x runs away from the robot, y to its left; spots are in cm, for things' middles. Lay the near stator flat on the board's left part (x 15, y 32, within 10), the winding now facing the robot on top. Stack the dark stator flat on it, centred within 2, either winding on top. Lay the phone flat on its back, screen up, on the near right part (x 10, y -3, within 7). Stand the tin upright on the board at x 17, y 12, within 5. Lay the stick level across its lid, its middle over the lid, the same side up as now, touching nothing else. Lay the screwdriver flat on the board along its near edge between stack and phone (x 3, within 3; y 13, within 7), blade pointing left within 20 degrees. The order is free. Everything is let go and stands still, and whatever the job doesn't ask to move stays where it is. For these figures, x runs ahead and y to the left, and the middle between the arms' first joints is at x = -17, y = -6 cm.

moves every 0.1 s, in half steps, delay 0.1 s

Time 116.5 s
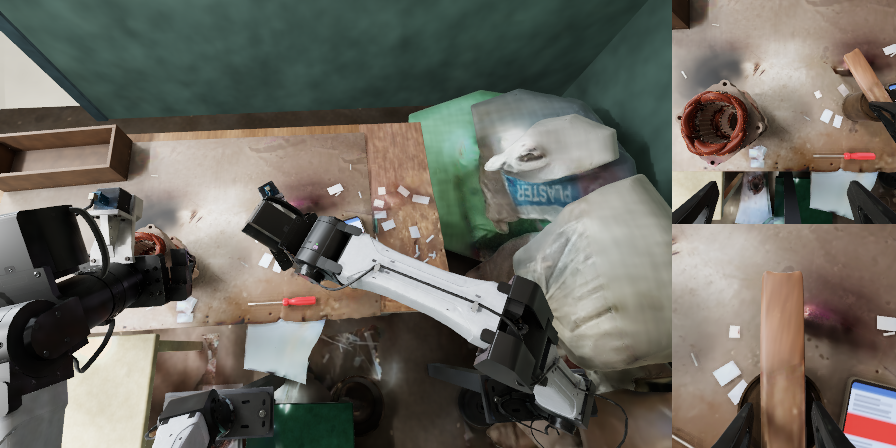C569 R478660306473586544584499554065 L435623281497588548600500507094

hold
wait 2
R504480496
R507464493
R511436487
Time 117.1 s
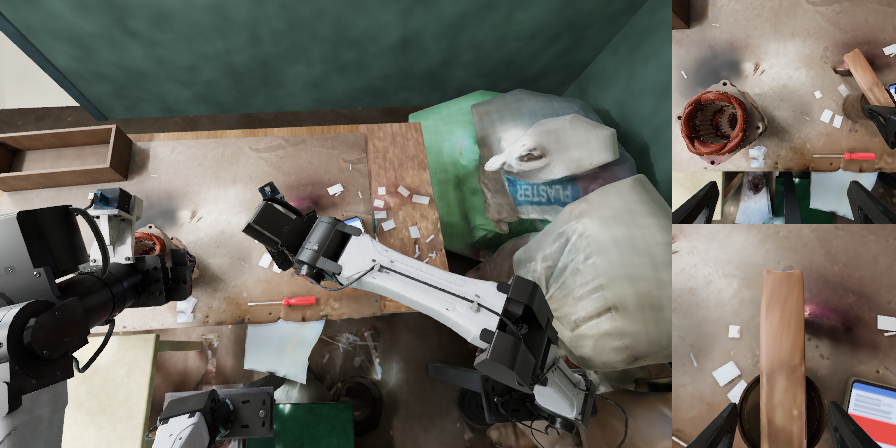C569 R479661305474586543584498554066 L435623281497588548600500507094

R511406485
R514382479
R521372472
R544386460
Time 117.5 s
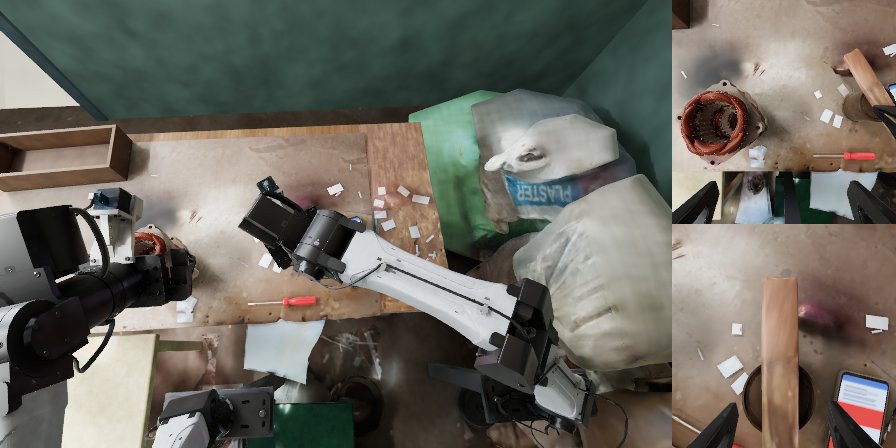C569 R479654304474587543584498555066 L435623281497588548600500507094

R560396453
R577410451
R581424451
R572436456
